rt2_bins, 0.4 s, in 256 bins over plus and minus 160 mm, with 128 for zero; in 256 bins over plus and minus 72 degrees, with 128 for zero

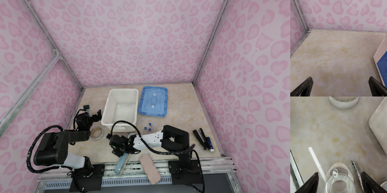R 132 122 55, 27 51 -82, 88 -47 0, 72. L 385 326 106, 94 3 -34, 5 -100 5, 95. Camera -136 -77 896, 63 0 -77, -4 -100 -3

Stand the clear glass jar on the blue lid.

0 128 128 128 128 128 128 61 128 128 128 128 128 128 0
